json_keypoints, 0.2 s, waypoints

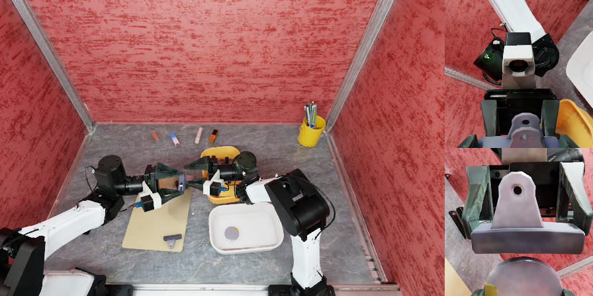R 307 41 220, -12 99 7, 49 0 87, 50. L 261 65 249, 10 -99 -6, -49 1 -87, 58. Camera -128 -62 888, 63 0 -77, 0 -100 0
{"right": {"points": [321.7, -77.7, 211.8, 289.8, 41.1, 189.8, 324.3, 41.1, 250.6]}, "left": {"points": [248.5, 183.8, 256.6, 241.5, 64.9, 215.0, 279.6, 64.4, 283.2]}}

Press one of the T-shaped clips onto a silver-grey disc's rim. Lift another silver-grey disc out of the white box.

{"right": {"points": [319.7, -77.0, 216.0, 286.7, 41.1, 197.2, 317.4, 41.5, 252.6]}, "left": {"points": [249.4, 183.1, 253.3, 256.6, 64.6, 227.8, 274.6, 64.5, 260.5]}}
